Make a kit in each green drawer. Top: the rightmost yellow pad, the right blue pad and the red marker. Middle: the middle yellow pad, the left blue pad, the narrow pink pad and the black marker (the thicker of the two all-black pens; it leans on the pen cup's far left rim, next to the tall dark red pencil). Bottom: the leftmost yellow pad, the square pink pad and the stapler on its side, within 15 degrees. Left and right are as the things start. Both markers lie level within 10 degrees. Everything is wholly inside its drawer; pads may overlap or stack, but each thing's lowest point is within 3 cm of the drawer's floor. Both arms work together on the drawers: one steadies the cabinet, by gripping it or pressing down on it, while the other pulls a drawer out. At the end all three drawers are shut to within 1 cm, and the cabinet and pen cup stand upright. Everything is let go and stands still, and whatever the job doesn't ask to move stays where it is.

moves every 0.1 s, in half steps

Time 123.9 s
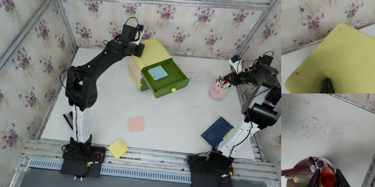C556 R626687402469574560590502543024 L502661432536560571589500454000

R501496499500500500494 L500526492490500504500
R501496499500500500495 L500526492490500504500
R500496500500500500495 L500526492490500504500
R496470490496500501507 L500526492490500504500
R493446482490500504500 L500526492490500504500
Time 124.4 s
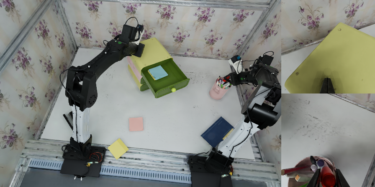C556 R625686401469575559590504543023 L502661432536560571589500454000

R500412492497500500500 L500526492490500504500
R507392504506500497500 L500526492490500504500
R506424503 L500526492490500504500
R501466496 L500526492490500504500
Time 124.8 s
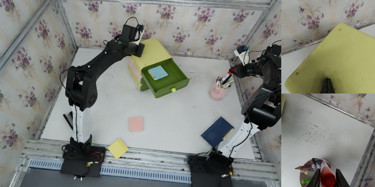C556 R627671402470573562590500543023 L502661432536560571589500454000

R498500493494500503500 L500526492490500504500
R500508494 L500526492490500504500
R501506499 L500526492490500504500
R503504500 L500526492490500504500
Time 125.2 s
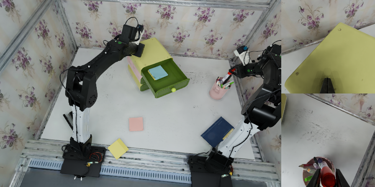C556 R626671401470574560590502543023 L502661432536560571589500454000

R504504501 L500526492490500504500
R506502503 L500526492490500504500
R506504503 L500526492492500503500
R503506503 L500526492492500503500
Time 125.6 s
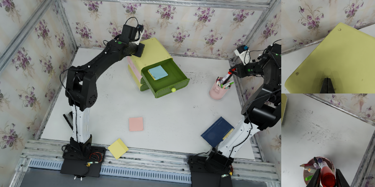C556 R626670401470574560590502543023 L502661432536560571589500454000

R503510503 L500526492490500504500
R503510503 L500526492490500504500
R503508503 L500526492490500504500
R500504503 L500526492490500504500
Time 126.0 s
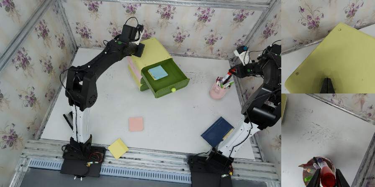C556 R626671401469574559590502544023 L502661432536560571589500454000

L500526492490500504500
L500526492490500504500
L500526492490500504500
R504516507504500499500 L500526492492500503500
R507534513507500496500 L500526492490500504500
R503558508506500497500 L500526492490500504500
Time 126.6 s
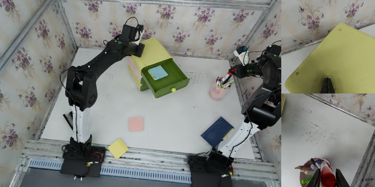C556 R626674402470574561590501544023 L502661432536560571589500454000

R496574501500500500500 L500526492490500504500
R497558500 L500526492490500504500
R501540504 L500526492490500504500
R503532503 L500526492490500504500
